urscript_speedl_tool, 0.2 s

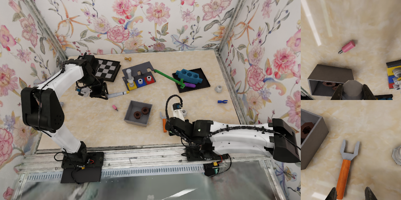R 90 758 337, -29 72 63, 96 18 23, 37. L -256 710 474, 28 96 2, -3 -1 100, 27. Camera 834, -2 85 53, 100 3 0

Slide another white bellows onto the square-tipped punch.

speedl(in_tool([0.082, 0.136, 0.010, -0.23, -0.52, -0.59]), a=5) # right
rq_move(139) # right
speedl(in_tool([0.001, -0.001, 0.001, 0.01, 0.02, 0.00]), a=5) # left
rq_move(255) # left
